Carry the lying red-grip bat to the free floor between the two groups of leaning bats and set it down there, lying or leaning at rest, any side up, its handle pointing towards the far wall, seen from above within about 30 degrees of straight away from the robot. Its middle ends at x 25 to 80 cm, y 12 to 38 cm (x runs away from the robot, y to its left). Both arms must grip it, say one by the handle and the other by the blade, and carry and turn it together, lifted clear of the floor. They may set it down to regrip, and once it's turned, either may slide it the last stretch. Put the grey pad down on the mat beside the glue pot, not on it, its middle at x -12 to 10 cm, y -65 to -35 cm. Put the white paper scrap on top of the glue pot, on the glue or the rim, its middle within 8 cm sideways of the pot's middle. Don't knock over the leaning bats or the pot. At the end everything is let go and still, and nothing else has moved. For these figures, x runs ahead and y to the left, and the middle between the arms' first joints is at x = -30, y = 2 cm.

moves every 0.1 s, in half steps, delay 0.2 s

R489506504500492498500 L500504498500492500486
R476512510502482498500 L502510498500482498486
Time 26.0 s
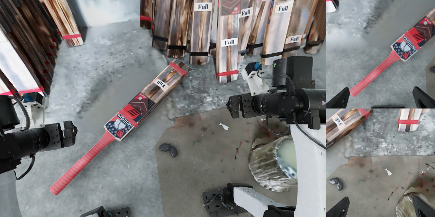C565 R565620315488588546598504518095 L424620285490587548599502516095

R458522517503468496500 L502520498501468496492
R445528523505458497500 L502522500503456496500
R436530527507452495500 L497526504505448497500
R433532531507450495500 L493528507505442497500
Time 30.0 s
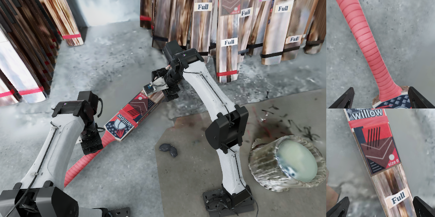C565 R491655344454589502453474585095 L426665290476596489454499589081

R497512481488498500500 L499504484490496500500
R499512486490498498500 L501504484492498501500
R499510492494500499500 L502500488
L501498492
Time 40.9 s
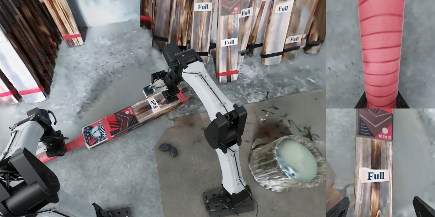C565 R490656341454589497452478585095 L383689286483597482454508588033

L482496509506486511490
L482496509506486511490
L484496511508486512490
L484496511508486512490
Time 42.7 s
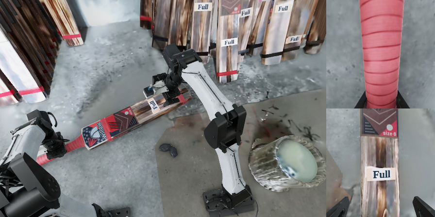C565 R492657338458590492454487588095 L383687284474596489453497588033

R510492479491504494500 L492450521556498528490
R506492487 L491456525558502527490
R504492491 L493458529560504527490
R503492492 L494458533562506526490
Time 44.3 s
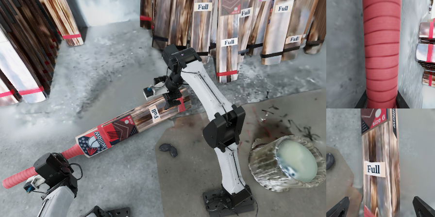C565 R493657335462591487457495590095 L384682275434559546471423557033

R500494500 L509432550549528531490
R500496500 L512434547546528529490
L514436545544528528490
L515434543536528525490
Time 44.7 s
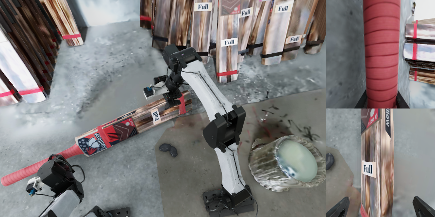C565 R493656335461591487457494590095 L383681275430546554479414546033

L516436544529526521490
L517438542523526518490
L520446538522524514490
L520448538520524514490
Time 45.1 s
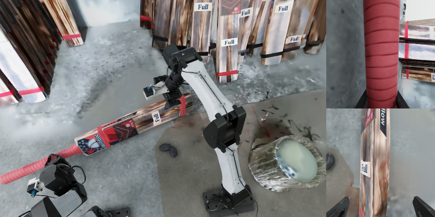C565 R493656335461591487457494590095 L383680276428539558484410540033

L520448538520524514490
L520450538520524514490
L518454538518524511490
L518462534515522509490
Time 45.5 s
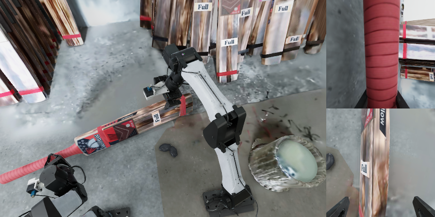C565 R493656335461591487457494590095 L383678276428536559486409538033

L521474530511522504490
L520488526506520499490
L520496524505518497490
L520496522505516497490
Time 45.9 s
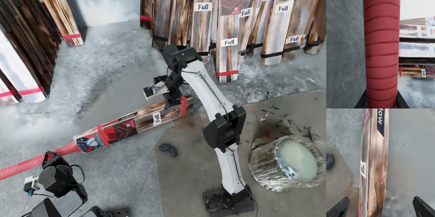C565 R493656335461591487457494590095 L383674277427530562492407535033

L518496522505516497490
L518498522505516497490
L519500520503516496490
L519500520503514496490
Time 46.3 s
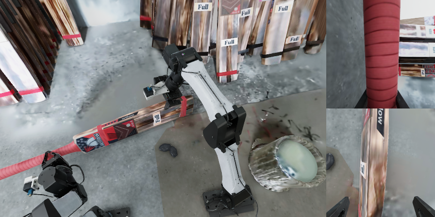C565 R493656335461591487457494590095 L383673277428529563492406534033

L515500517503512496490
L515502517503512496490
L516504515503512496490
L514504515501510496490
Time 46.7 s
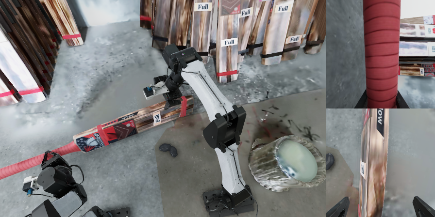C565 R493656335461591487457494590095 L383673278428528563493406534033

L514506513501510496490
L510508510499506496490
L509508508499504496490
L505508505
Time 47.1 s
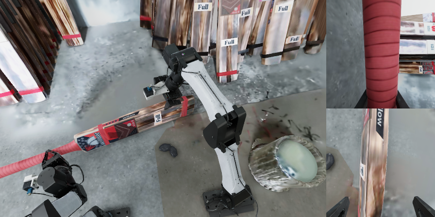C565 R493656335461591487457494590095 L384672279430528566494406533033

L504508503
L500506500
L498506498
L498506498
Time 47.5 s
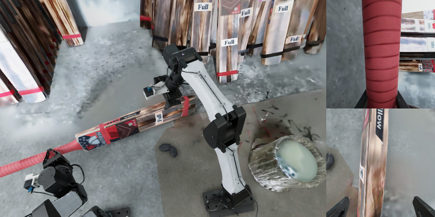C565 R493656335461591487457494590095 L385673280432528567494406533033

L498504498
hold
L496500497
L496500497
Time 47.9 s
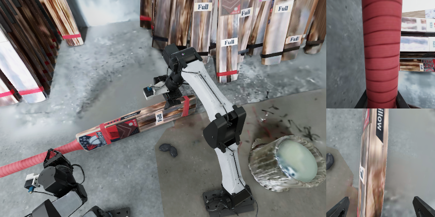C565 R493656335461591487457494590095 L385673280432529567493406534033

L496500497
L496500497
L496500497
R496514491494504497500 L496500497
R491528482489508494500 L496500497
R482542474485510493500 L496500497
R474548475487510496500 L496498497
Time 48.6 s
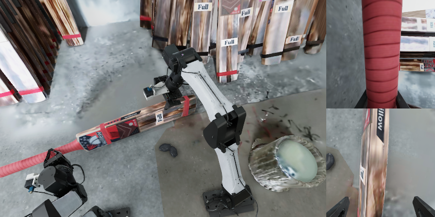C565 R493658334462591485458497590095 L385673280432530567493406534033

R471550482492508497500 L496498497
R473544493498508500500 L496498497
R477530502502506502500 L496498497
R481524507504504503500 L496496497
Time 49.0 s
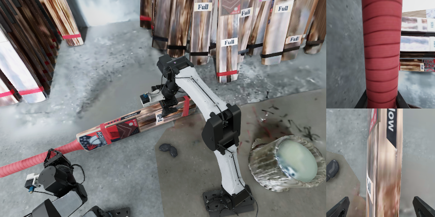C565 R490668329466592479460506591095 L385674280432530567493406534033

R484518507504504503500 L496496497
R485518503 L496498497
R488514500 L496498497
R488512500 L496496497
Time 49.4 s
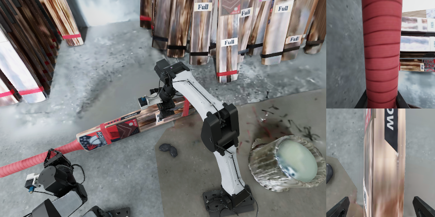C565 R488672329465591480461505592095 L385674280432530567493406534033

R490510500 L496496497
R490510500 L496498497
R490510500 L496498497
R490510500 L496498497
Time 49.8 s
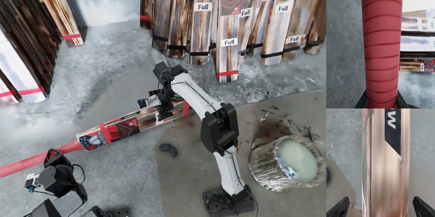C565 R487675329465591480461505592095 L385674280432530567493406534033

R492506501 L496498497
R494502501 L496498497
R496498501 L496498497
L496498497
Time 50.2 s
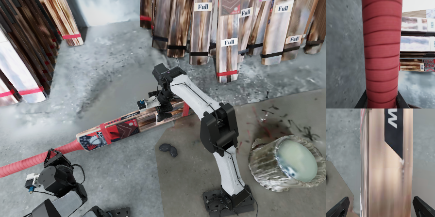C565 R486676329464591481461504592095 L385674280432530567493406534033

L496498497
L496498497
L496498497
L496498497
L496498497
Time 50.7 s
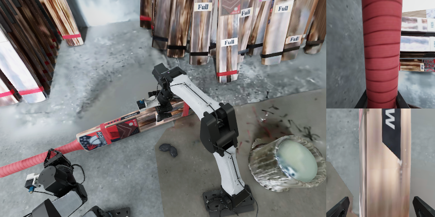C565 R486676329464591481462504592095 L385674280432530567493406534033

L498498498
L498498498
L496498497
L496498497
R500500500500500500460 L498498498
R500500500500500500460
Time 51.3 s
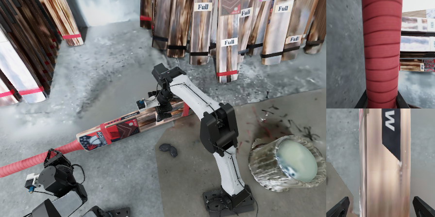C565 R486676329464591481462505592095 L385674280432530567493406534033

R500500500500500500460
R500500502500500500460
R497500504502500500460
R497500504502500500460
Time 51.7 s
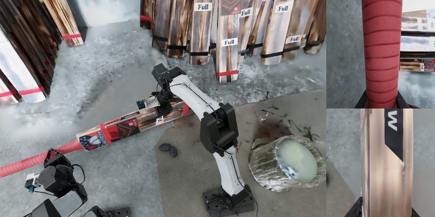C565 R486676328465591480462505592053 L385674280432530567493406534033

R497500504502500500460
R497500504
R497500504
R497500504
R497500504
R497500504
R499500504
R497500504
R499500504
hold
R500486502 L500488500
R500472502 L500478500502500498490
R500450502503500496490 L498466502
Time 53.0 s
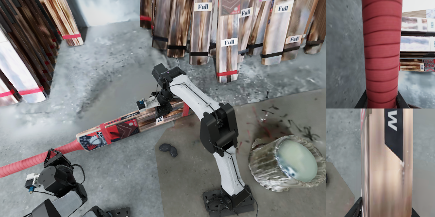C565 R486676328465591480462505592053 L385674280432530567493406534033

R502434500 L499462506501502492490
R520424481495510493490 L501474527497512483490
R538422460488518490490 L507492542490522476490
R558434437482530487490 L513516565483534470490
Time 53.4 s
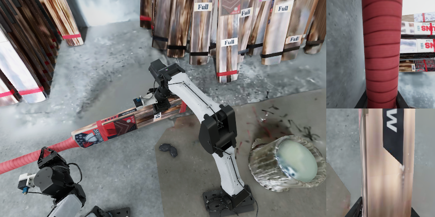C565 R483668331464592487461498592053 L383661280429520568500404527033

R569426423484538487490 L518522582485542469490
R559432431487534492490 L518528570489536472490
R553446432487534496490 L521536573487536473490
R545466431486536499490 L521542577484538477490
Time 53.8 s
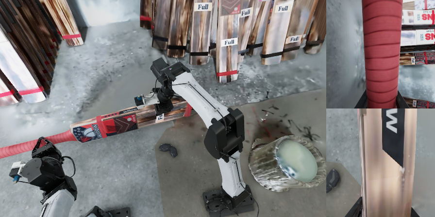C565 R490662325468594488476504597053 L383657291442525577501405531033

R538478436486530499490 L519548564482532478490
R533476433486532499490 L520550567482534478490
R529474432487536502490 L522544571483536481490
R525476440489532504490 L521542563483532481490
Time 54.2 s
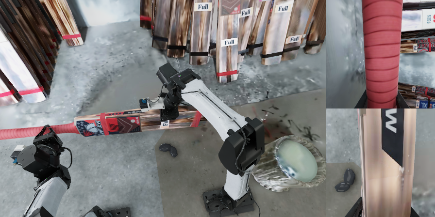C565 R495661318468594491492507599052 L384658302455528585504406533033

R524474433487534504490 L527546566481534480490
R521476429485536503490 L531550567477536482490
R516480436485532503490 L527554556477532482490
R513480429485534503490 L532560559475534483490
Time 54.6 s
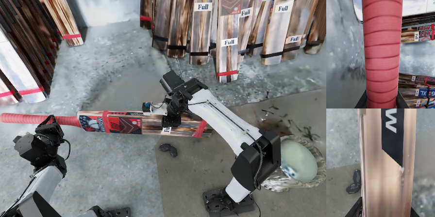C565 R498661312466594496508508599052 L386656314470528591511406533033

R509482426483536505490 L534562559473536483490
R508484434485532505490 L532562550472530485490
R504484432485534505490 L535564551470532484490
R499484427485536505490 L541568552470534486490
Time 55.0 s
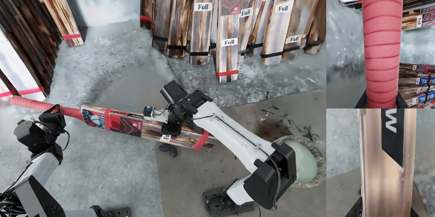C565 R499661304466594499526510596052 L389656326486530594517407532033

R498486435485532505490 L535570543470530486490
R494484432484534507490 L541574542468532486490
R489486429484536509490 L545574545465534490490
R489486439484530509490 L538572535467528490490
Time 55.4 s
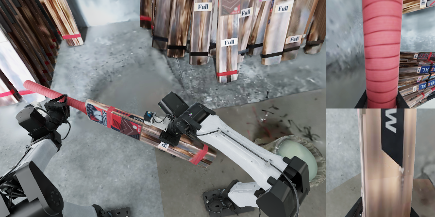C565 R499661297465594503540512591052 L394655336501532595523408531033

R485484438484532509490 L544576536465530490490
R479484435484534509490 L546580537465532492490
R482486440486530510490 L542578528465528492490
R479484439486534510490 L548582527465530494490
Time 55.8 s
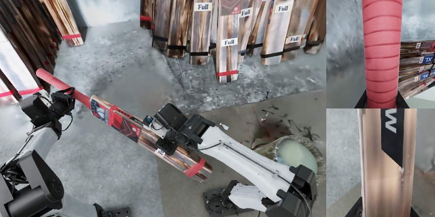C565 R496661290465593507555515582052 L400655347516534593529409528033

R473482436484534509490 L552584528463532493490
R477484445486530508490 L543582522465528494490
R475484447486532510490 L549584521462528495490
R470482444484532509490 L552588518462530497490
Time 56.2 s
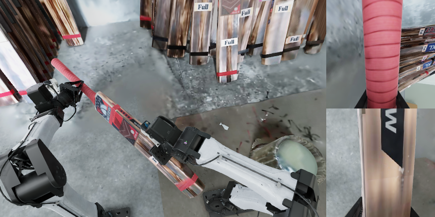C565 R493661283465593511569517571052 L408655357532536587535410524033

R472482450486528510490 L543586510462526497490
R468482450486530510490 L547592509462528499490
R463482448484532507490 L548596507459528501490
R465482455486528508490 L538594501462524499490
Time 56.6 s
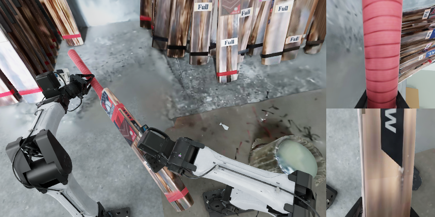C565 R490661278465592514578521559052 L418656364545539580541411521033

R461480456484530507490 L545596498461526501490
R458478454484530507490 L552596495461528503490
R460476460486528508490 L544590494463524503490
R462490461486528508490 L545606488463524503490
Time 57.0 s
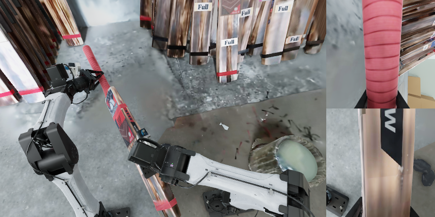C565 R484661274465592518586524544052 L427657371556542571545412516033

R465502459484528507490 L548620484460524505490
R462506463486528508490 L544626484462524507490
R470514466486522508490 L529634477462518505490
R475516469486514508490 L510634465462510505490
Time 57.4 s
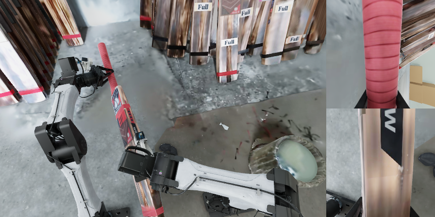C565 R480664271467592521592526530052 L439662376566545561549413511033

R482516474489508506490 L495628462464504506490
R486518477491506504490 L490618466468504506490
R487512479491504504490 L488604467470502507490
R491510482493504505490 L488598467470502507490
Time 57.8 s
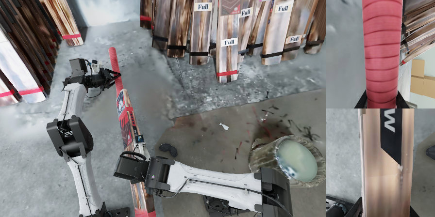C565 R478668269467592520593528524052 L442670376569547555550414512033

R493508482493502503490 L486594465473500505490
R495510483493502503490 L486594465473500505490
R495512483491500503490 L484596465473500505490
R495514483491500503490 L484600465473500505490
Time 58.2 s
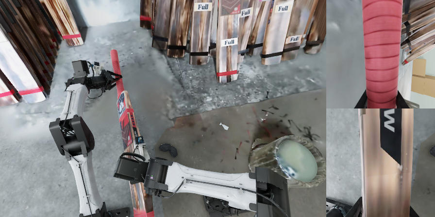C565 R477670269467592520593529523052 L443673376569548554550414512033

R497514483491500503490 L484604465471500505490
R497512481492500501490 L486602463471500503490
R497506481492500501490 L486598463471498503490
R499502482492500501490 L486590463473498503490
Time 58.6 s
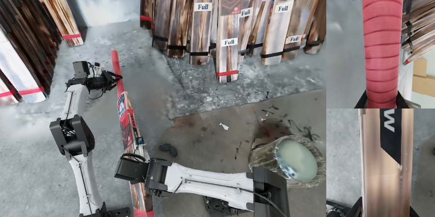C565 R477672269466592521593529523052 L442675377569549554551415512033

R499500482492500501490 L486586463473498503490
R497496483494500501490 L486578465473498503490
R497496485494500501490 L484572467475500506490
R497496485494500501490 L486568467475500504490
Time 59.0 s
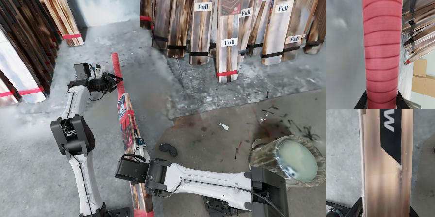C565 R477673269467592520593529522052 L443678376569549553550415514033

R498496489 L485562469477498504490
R499494494 L486540475483498503490
R498494500 L489516484489498504490
R500494502 L494506487491500503490
